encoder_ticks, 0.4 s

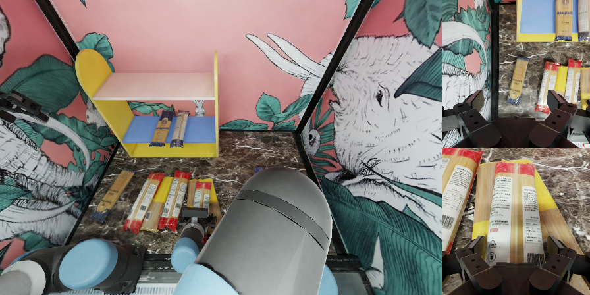R joints -121 -66 148 -195 -123 51, 206 39 37, 63 1 -77, 2 -100 1, 84. L joints -170 -119 97 -83 -92 6, 290 485 486, 26 1 -97, 6 -100 0, 85. Camera -27 -59 798, 63 3 -77, 6 -100 1
674,1301,3728,-174,651,2628,84,109,689,3157,1106,1004,2117,85

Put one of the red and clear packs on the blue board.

669,1286,3728,-163,656,2619,31,109,689,3157,1106,1004,2117,85
